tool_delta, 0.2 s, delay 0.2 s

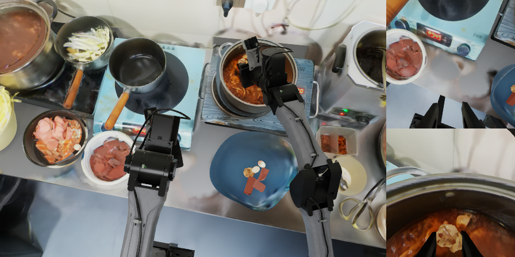R 167 893 525, -33 59 74, 91 0 41, 32. L -84 768 193, -9 93 35, 98 1 21, 31. Camera 1018, 0 95 32, 100 0 0

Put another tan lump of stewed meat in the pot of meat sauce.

R502500498500500500499 L500500500500500500499
